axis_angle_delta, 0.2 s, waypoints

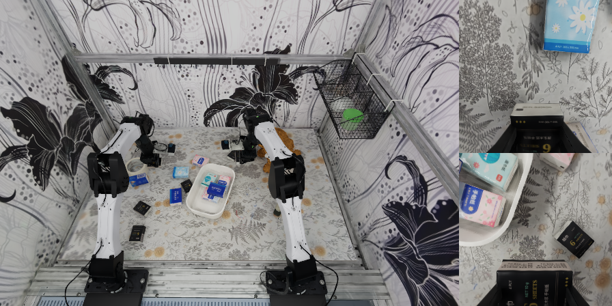R 478 -130 105, 9 31 -95, 99 6 11, 56. L 479 264 63, 1 -13 -99, -99 -10 0, 40. Camera -142 -84 888, 63 1 -77, 1 -100 0

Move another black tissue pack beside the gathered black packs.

right position: 0.1 -0.1 -0.4; rotation: -0.82 0.07 -0.57 0.5; gripper: 4.2
left gripper: 2.6
